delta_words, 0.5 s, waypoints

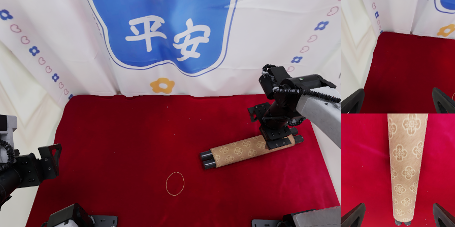R 271 600 269, 0 100 3, 26 3 -97, 94. L -323 419 152, -7 66 75, 99 -1 11, 94. Camera 718, -4 86 50, 100 4 0

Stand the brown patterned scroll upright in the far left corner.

R left 1 down 40 near 12 tipnear 2 L left 2 up 3 away 1 tipaway 1 ccw 1
